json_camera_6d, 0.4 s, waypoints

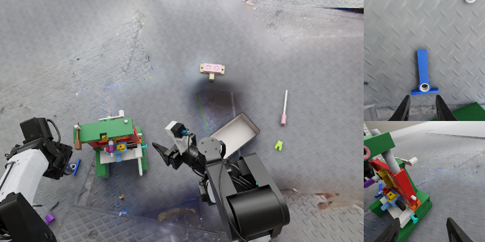R -58 53 758, -79 -42 45, 61 -65 46, 63. L -391 136 805, -24 26 93, 26 -91 33, 36. Camera 875, 0 -36 -93
{"right": {"position": [-0.058, 0.053, 0.758], "rotation": [-0.098, -0.633, -0.768, 0.610, -0.648, 0.456], "gripper": 0.063}, "left": {"position": [-0.391, 0.136, 0.805], "rotation": [-0.935, -0.319, -0.154, 0.257, -0.910, 0.326], "gripper": 0.036}}

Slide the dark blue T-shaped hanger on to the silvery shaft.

{"right": {"position": [-0.058, 0.053, 0.758], "rotation": [-0.098, -0.634, -0.767, 0.609, -0.648, 0.458], "gripper": 0.063}, "left": {"position": [-0.393, 0.139, 0.818], "rotation": [-0.947, -0.266, -0.179, 0.192, -0.919, 0.345], "gripper": 0.037}}
